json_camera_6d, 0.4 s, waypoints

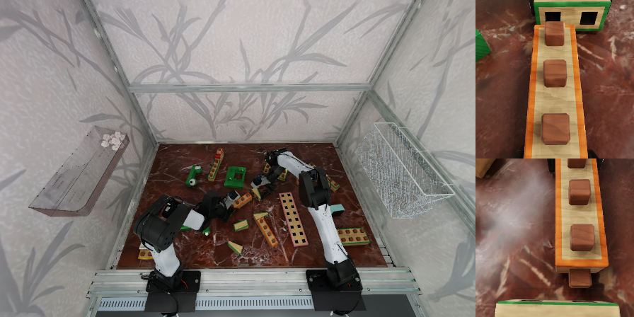R 104 175 978, -57 78 28, -58 -62 53, 63. L -18 234 939, 66 1 75, 59 62 -52, 35. Camera 886, -1 -64 -77
{"right": {"position": [0.104, 0.175, 0.978], "rotation": [-0.580, -0.140, -0.802, -0.584, -0.616, 0.529], "gripper": 0.063}, "left": {"position": [-0.018, 0.234, 0.939], "rotation": [0.472, -0.784, -0.403, 0.588, 0.621, -0.519], "gripper": 0.035}}

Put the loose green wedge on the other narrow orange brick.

{"right": {"position": [0.102, 0.177, 0.977], "rotation": [-0.574, -0.144, -0.806, -0.590, -0.611, 0.529], "gripper": 0.021}, "left": {"position": [-0.020, 0.240, 0.940], "rotation": [0.479, -0.789, -0.385, 0.589, 0.614, -0.526], "gripper": 0.000}}
